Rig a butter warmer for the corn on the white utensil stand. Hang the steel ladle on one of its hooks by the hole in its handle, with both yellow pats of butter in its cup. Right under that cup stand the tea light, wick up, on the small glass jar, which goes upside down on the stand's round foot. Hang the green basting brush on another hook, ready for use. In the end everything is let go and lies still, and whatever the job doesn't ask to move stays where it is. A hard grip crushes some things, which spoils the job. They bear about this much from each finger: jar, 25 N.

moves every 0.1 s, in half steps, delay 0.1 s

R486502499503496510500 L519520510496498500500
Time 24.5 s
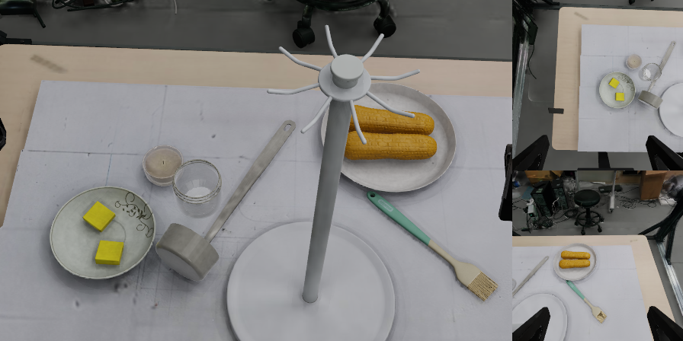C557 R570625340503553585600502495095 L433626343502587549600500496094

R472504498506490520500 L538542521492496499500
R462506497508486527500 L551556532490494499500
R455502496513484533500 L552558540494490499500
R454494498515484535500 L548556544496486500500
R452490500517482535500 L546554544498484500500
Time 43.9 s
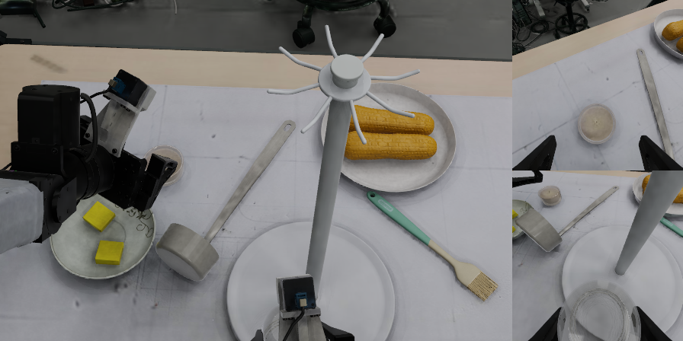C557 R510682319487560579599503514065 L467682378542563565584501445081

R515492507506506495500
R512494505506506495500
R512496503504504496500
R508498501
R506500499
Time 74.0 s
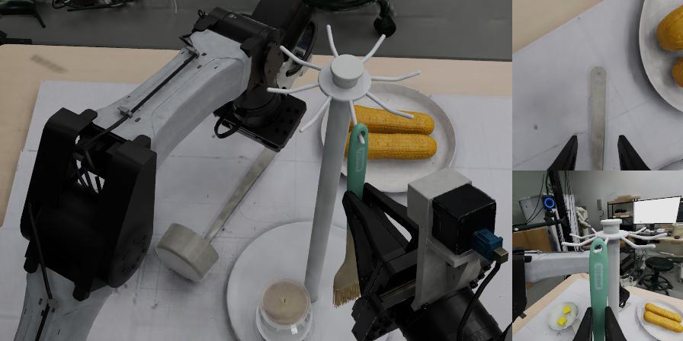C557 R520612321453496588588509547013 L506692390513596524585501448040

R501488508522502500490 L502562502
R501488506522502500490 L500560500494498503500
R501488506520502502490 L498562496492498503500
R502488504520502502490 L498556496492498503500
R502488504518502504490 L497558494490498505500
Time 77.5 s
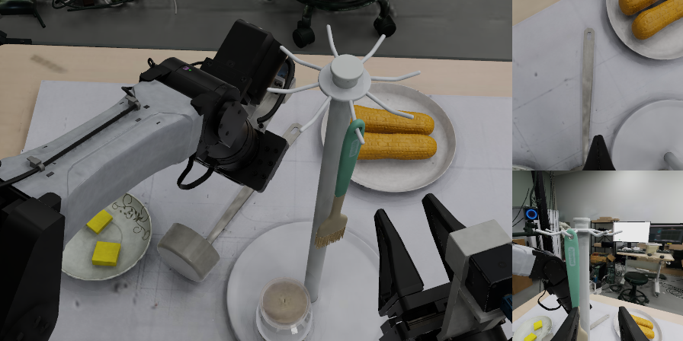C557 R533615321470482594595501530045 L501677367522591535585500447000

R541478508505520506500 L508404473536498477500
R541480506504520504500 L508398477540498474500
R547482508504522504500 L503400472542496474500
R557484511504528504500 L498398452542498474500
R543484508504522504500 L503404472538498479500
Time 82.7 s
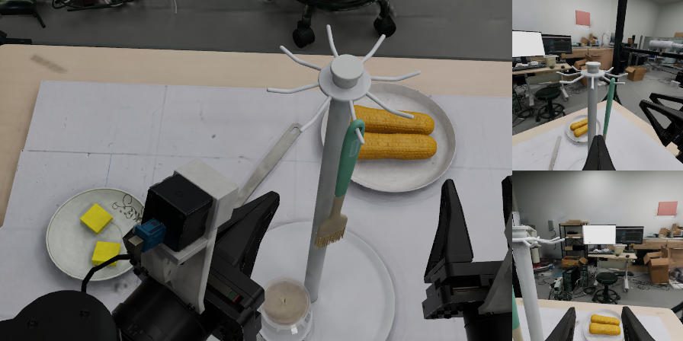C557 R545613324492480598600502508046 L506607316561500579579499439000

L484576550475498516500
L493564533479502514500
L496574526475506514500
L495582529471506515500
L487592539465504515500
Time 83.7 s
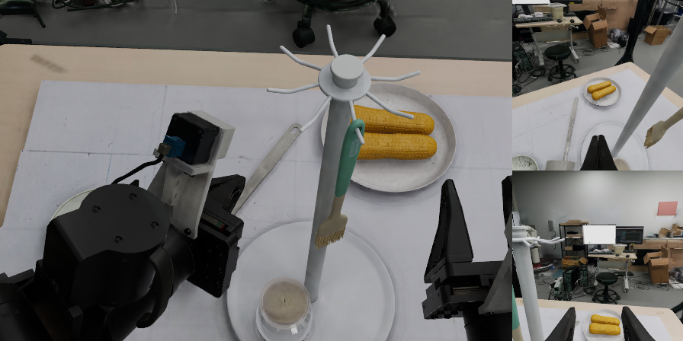C557 R545613324492480598600502508046 L498635336550538577584498446002

L504552540469506511508
L510546543471506513511
L512546547471508515507
L512540545473508514500
L510546549471506517506
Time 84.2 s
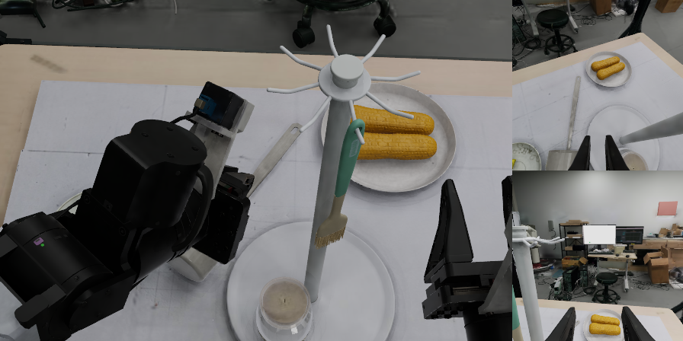C557 R545613324492480598600502508046 L499647347545559567585496447016

L512550549470506519506
L512544545473506516500
L508550545472506519506
L506554544470504519506
L506546542471504517500
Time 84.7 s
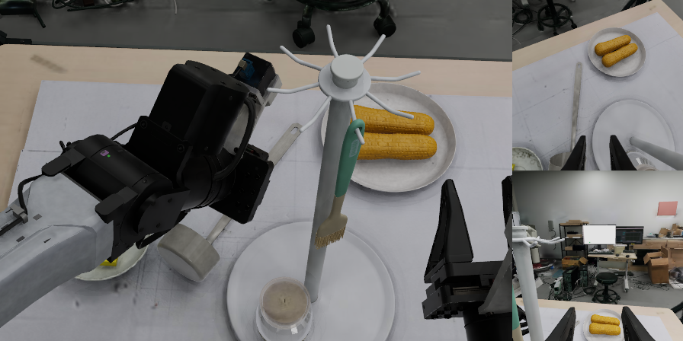C557 R545613324492480598600502508046 L502657358538574555584497446027

L504554542470502519506
L502558542466502521506
L500552540470502519500
L498562540468502521500
L495568537464502521500
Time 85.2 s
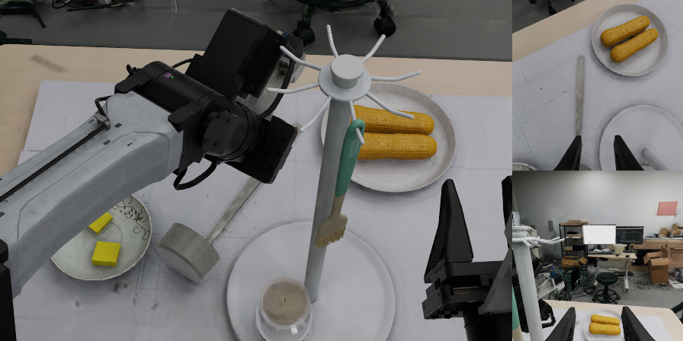C557 R545613324492480598600502508046 L506667369528586542584499445033

L497562536466500519500
L493570535464500521500
L489572529464500523500
L489570529466500523500
L481556512470500519500
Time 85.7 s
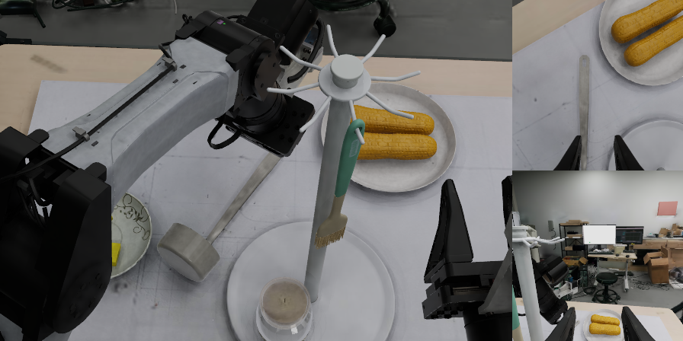C557 R545613324492480598600502508046 L510678381519594528583500445033

L474554500471500517500
L472546497475500516500
L476544502479500514500
L478546500479500514500
L476542496479498512500
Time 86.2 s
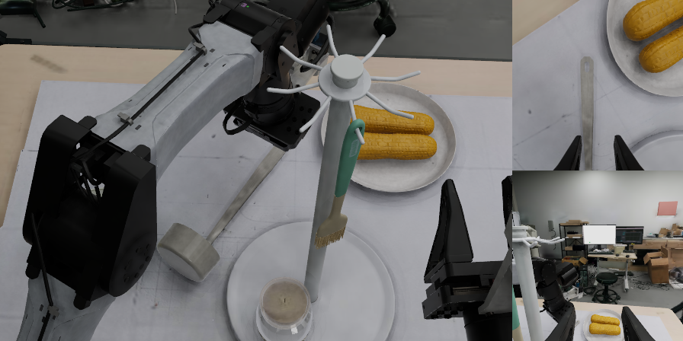C557 R545613324492480598600502508046 L510685385513597519583500444033

L475536494481498512500
L473532492483498510500
L475530494485498509500
L475530494485498509500
L478530498485498509500
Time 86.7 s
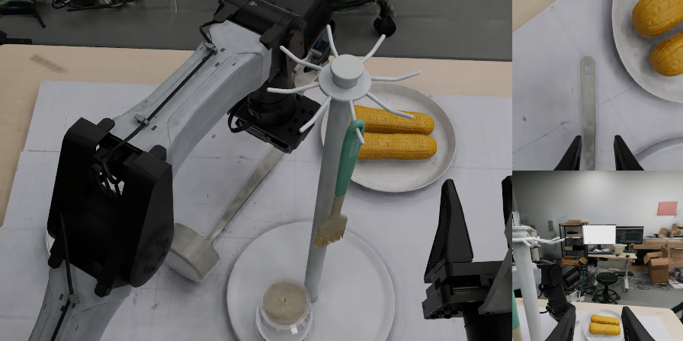C557 R545613324492480598600502508046 L510689386510598514582500443033

L477526492485498509500
L475522488487496509500
L473518484487496509500
L475516488489496507500
L477514490491496507500
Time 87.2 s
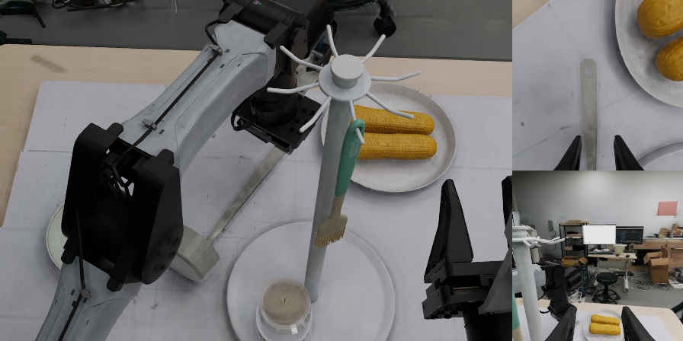C557 R545613324492480598600502508046 L510690387508599512582500443033

L477516490490496505500
L479516492492496505500
L485512493494498505500
L491512493494500503500
L497510492
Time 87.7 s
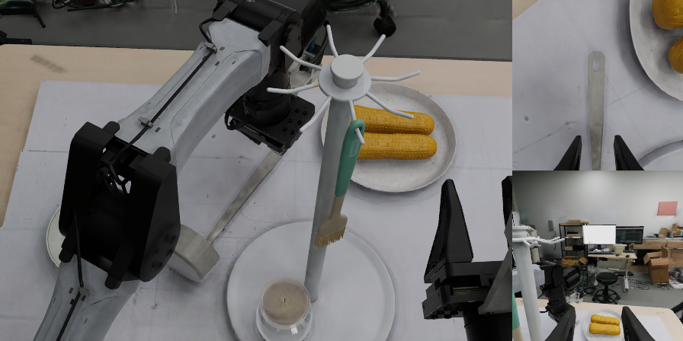C557 R545613324492480598600502508046 L507692386506599509583500444033

L502506496
hold
hold
hold
hold
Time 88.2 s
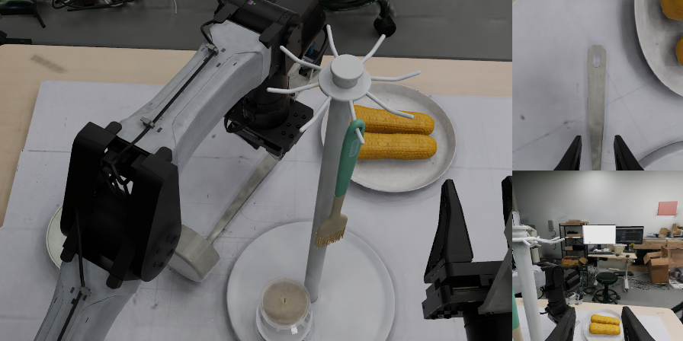C557 R545613324492480598600502508046 L506693385505600508583500444033

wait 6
L507510513504500498500
L512520525506500497500
L515528531506500497500
L512524525506500497500
L505520512
L500514504
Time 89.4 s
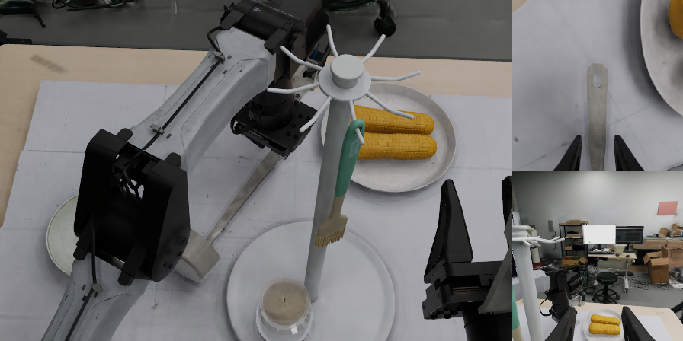C557 R545613324492480598600502508046 L508698389506599510583500444033

L500514502
L503496506
L503494508504498498500
L501500506
L500500504
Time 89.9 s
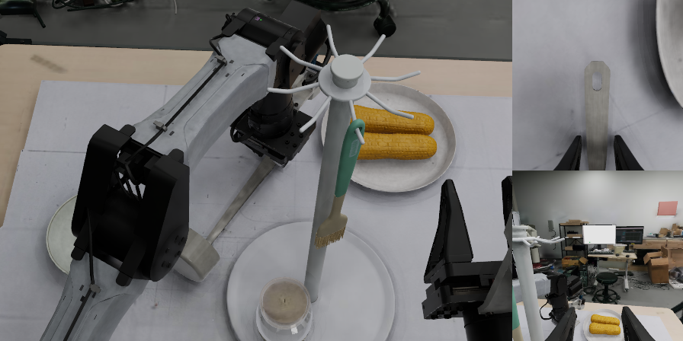C557 R545613324492480598600502508046 L508701388506599509583500444033

L498506500500498500500
L496508496
L496508496
L496508496
L496508496
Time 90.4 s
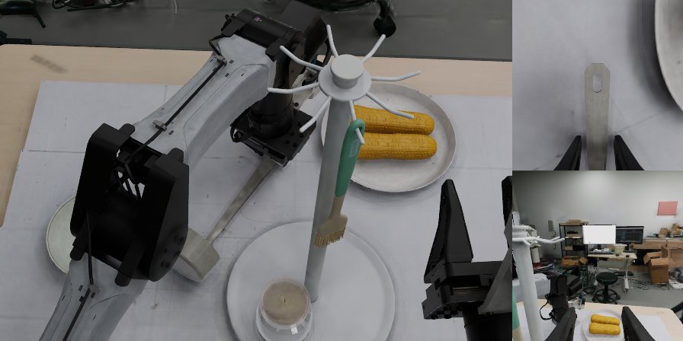C557 R545613324492480598600502508046 L508701388506599509583500444033

L496508496
L496508496
L496508496
L496508496
L496508496
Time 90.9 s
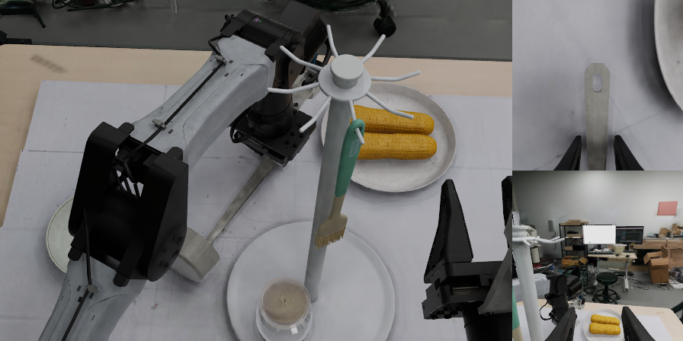C557 R545613324492480598600502508046 L508701388506599510583500444033

L496508496
L496506496
L496506496
L496506496
L496506496
L496506496496500502467
L496506496496500502467
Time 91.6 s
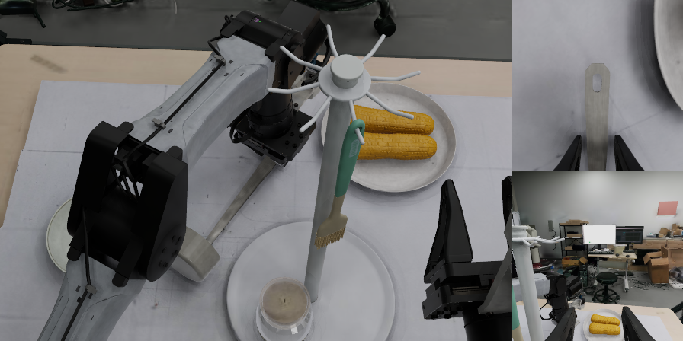C557 R545613324492480598600502508046 L507701389506599510583501444018

L499506494496500500482
L502506498498500500482
L502506498498500500482
L502506498
L502506498
L502504498
L502504498
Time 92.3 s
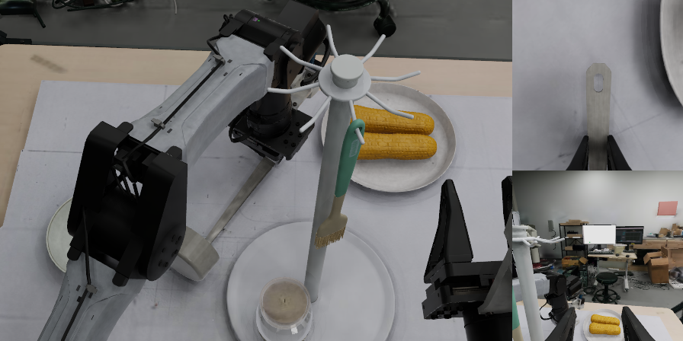C557 R545613324492480598600502508046 L507701389506599510583501444019

L502504498
L502504498
L502504498
L502504498
L502504498
L502504498
L500504498
L500504498
L500504498
L493484485496500502490
L485464471
L492440483504500498490
L499418494511500491490
L502378482523500484490
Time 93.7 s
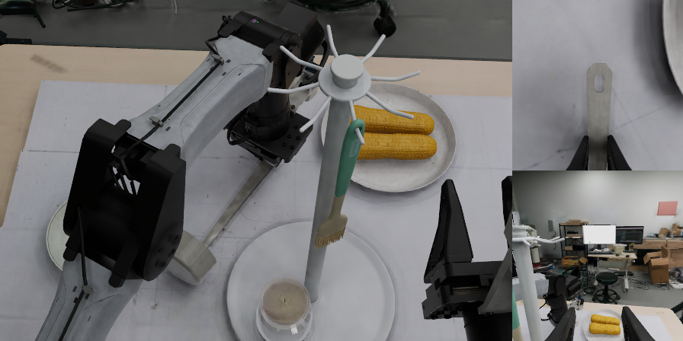C557 R545613324492480598600502508046 L507701387506599508583500444019

L500340460532500479490
L504342474532500479490
L519352512538500479490
L523356506548500472490
L505360461548500472490
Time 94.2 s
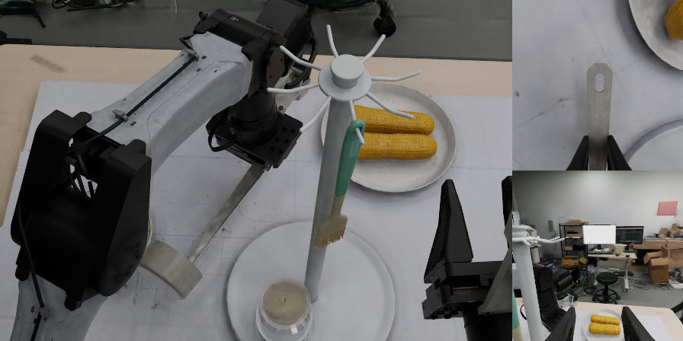C557 R545613324492480598600502508046 L504690379511598514584498445019

L494340430553498467490
L512334473555498467490
L528358520549498469490
L519376510548496470490
L501388470548496470490
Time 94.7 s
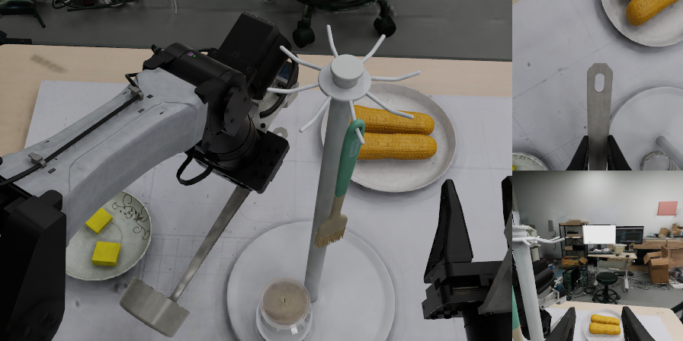C557 R545613324492480598600502508046 L501677367520594527584498446019

L492364436553496465490
L507352467555498465490
L515344483563498462490
L510358479563496462490
L502364454563496462490
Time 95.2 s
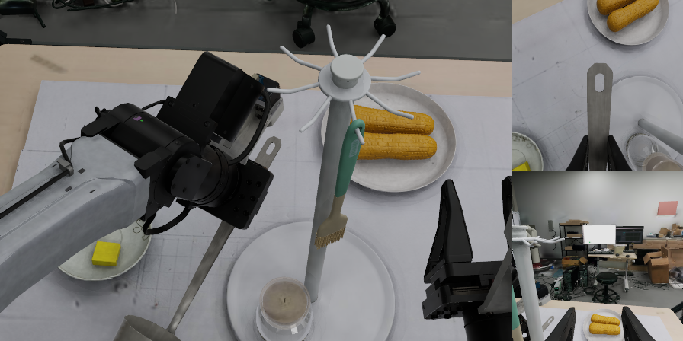C557 R545613324492480598600502508046 L499667352532585542584496445019

L503344447569496458490
L506356479559494463490
L504358480559494461490
L502362472559494461490
L497356446565496458490
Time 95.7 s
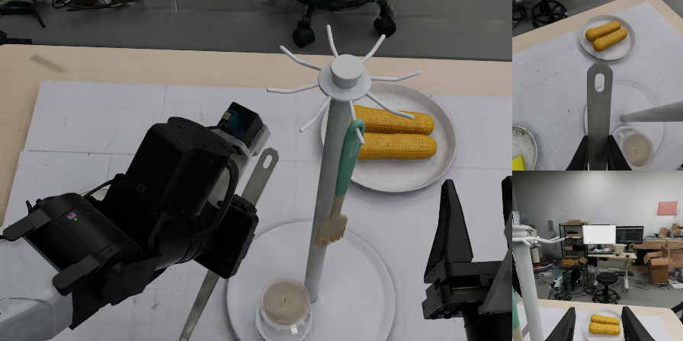C557 R545613324492480598600502508046 L499656339543569558582497443019

L497358466555494461490
L493350470556492457490
L491348465556490455490
L487342441560494452490
L484354459550492455490
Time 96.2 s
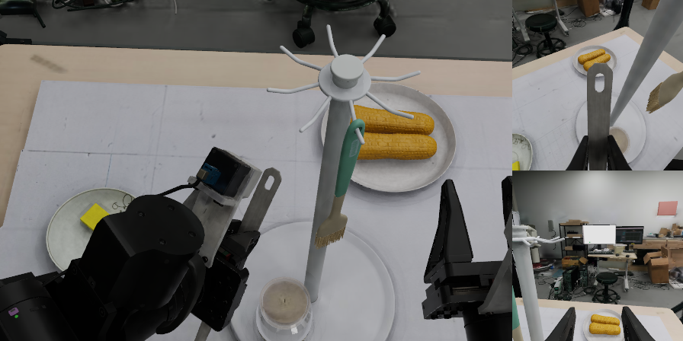C557 R545613324492480598600502508046 L501643326555548568578500437019

L481340470550488451490
L483336467552488449490
L481358472542490456490
L499338486544490454490
L515326507546486454490
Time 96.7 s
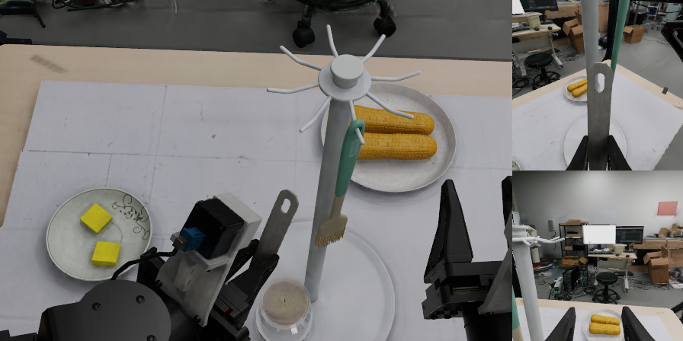C557 R545613324492480598600502508046 L504629318563526573576502434019

L511338507540488456490
L496356502532490459490
L468374503525490460490
L458374502521490460490
L460384500517492462490
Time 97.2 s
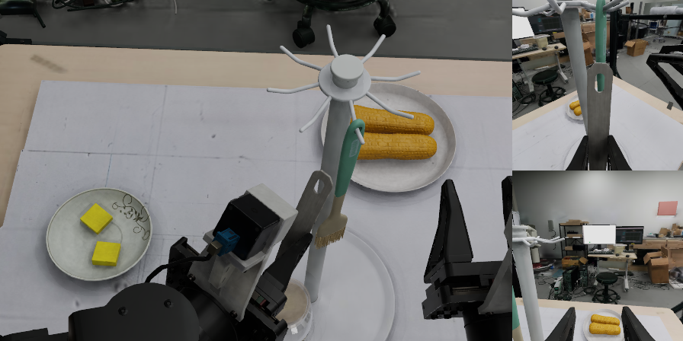C557 R545613324492480598600502508046 L511624319563516576576508436019

L462390499517492464490
L466402499515494467490
L476430498510496473490
L490462499505498486490
L500488498
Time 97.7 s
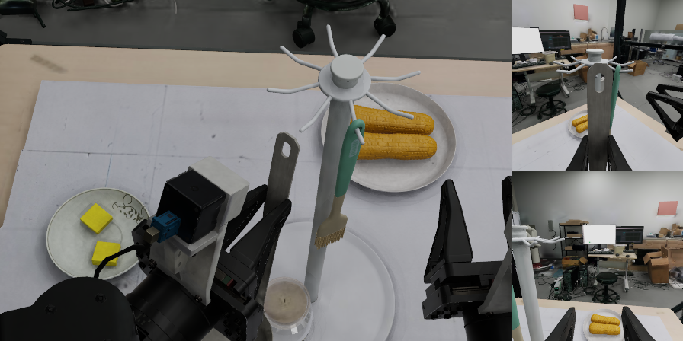C557 R545613324492480598600502508046 L506610319561501579579500439019

L504500498
L506506497
L506506499
L504504500
L502504498
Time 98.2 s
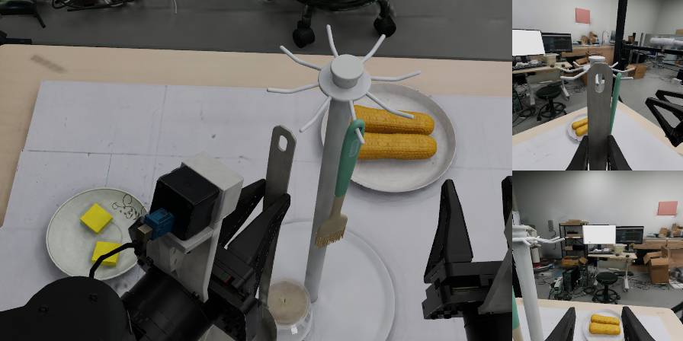C557 R545613324492480598600502508046 L506610319561501579579500439019

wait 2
L503502506
L505502512498498502490
L507504515498496504490
L509502515
L506504518498494504490
L504504518498494502490
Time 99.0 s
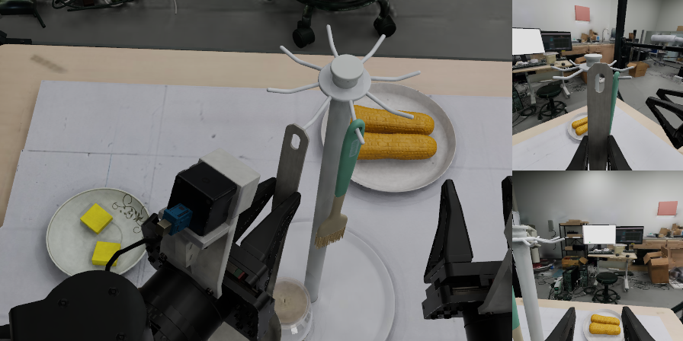C557 R545613324492480598600502508046 L508610320560503580580502440019

L501502514
L499502510
L497498508
L497498506
L497498506
L497498506
L497498506
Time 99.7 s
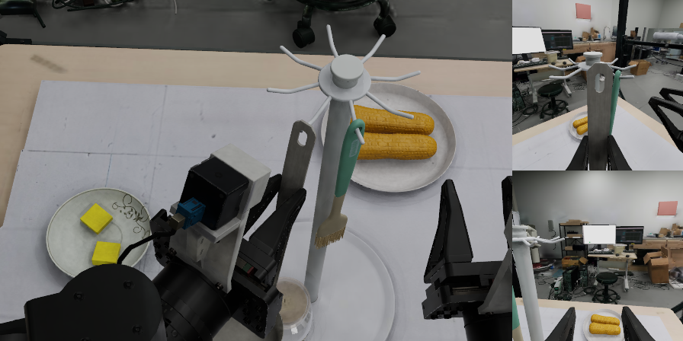C557 R545613324492480598600502508046 L509611321559504580580502441019

L498498504
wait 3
L498500504
L497500508500496500490
L499502510
L503502510500498502490
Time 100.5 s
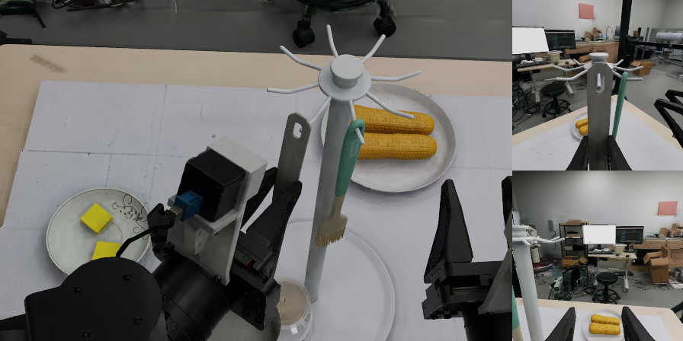C557 R545613324492480598600502508046 L508611323558504582582502442019

L505502510498498504490
L505502510
L505504506
L502508502
L502508500
